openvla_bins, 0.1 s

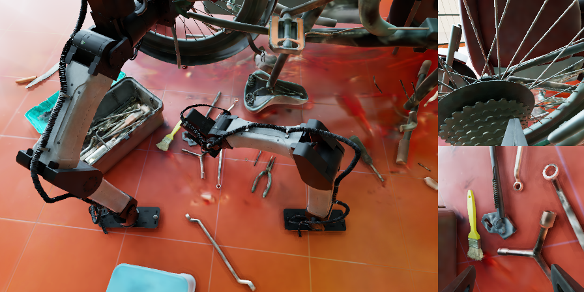R -56 -22 863, -23 0 97, 77 61 18, 75. L -111 -356 544, 39 -79 47, 92 35 -19, 0. Camera 860, -1 -45 -89

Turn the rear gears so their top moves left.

136 132 122 129 129 129 224 128 127 130 128 128 128 0
